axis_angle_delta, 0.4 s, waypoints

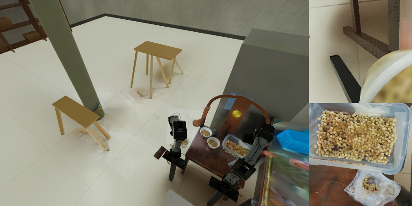R 277 -248 311, 44 3 -90, 4 -100 -1, 92. L 174 269 70, 3 -39 -92, -9 -92 39, 4. Camera -623 10 1265, 61 41 -67, 55 -83 0

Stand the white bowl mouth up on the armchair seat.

left position: -4.9 -13.5 2.5; rotation: 0.65 -0.01 0.76 5.9; gripper: 0.0
